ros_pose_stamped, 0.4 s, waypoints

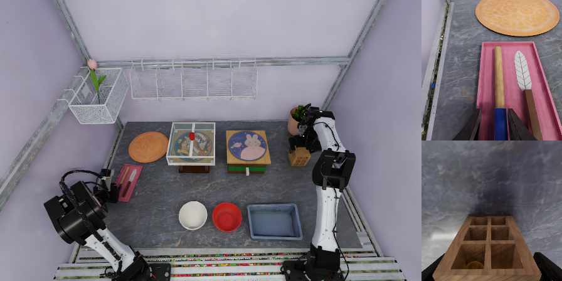R 496 -390 63, 6 0 -100, -4 -100 0, 93. L 350 486 25, 80 -14 -58, -16 -99 1, 31. Camera -113 52 887, 64 0 -77, -2 -100 -1
right_pose: {position: {x: 0.4959, y: -0.3897, z: 0.0631}, orientation: {x: -0.999, y: 0.020, z: -0.028, w: 0.002}}
right_gripper: {position: 0.0926}
left_pose: {position: {x: 0.3500, y: 0.4859, z: 0.0247}, orientation: {x: 0.886, y: -0.070, z: 0.456, w: 0.041}}
left_gripper: {position: 0.0308}

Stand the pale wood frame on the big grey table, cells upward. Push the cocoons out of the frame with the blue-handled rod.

right_pose: {position: {x: 0.4953, y: -0.3898, z: 0.0629}, orientation: {x: -0.999, y: 0.021, z: -0.026, w: 0.001}}
left_pose: {position: {x: 0.3455, y: 0.4799, z: 0.0200}, orientation: {x: 0.887, y: -0.073, z: 0.454, w: 0.049}}
left_gripper: {position: 0.0299}
